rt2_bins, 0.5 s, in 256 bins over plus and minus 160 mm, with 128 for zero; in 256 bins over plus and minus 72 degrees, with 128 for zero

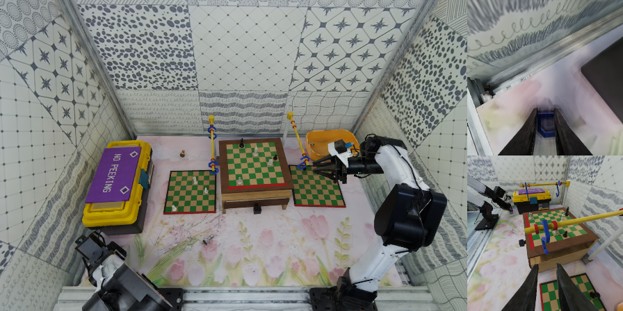R 363 -242 248, 20 92 -35, 98 -21 0, 25. L 130 493 15, 30 49 -82, 85 -53 0, 23. Camera -99 49 879, 63 -1 -78, 0 -100 1

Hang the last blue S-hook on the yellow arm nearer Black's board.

0 63 177 159 141 155 122 205 138 83 199 134 107 96 255
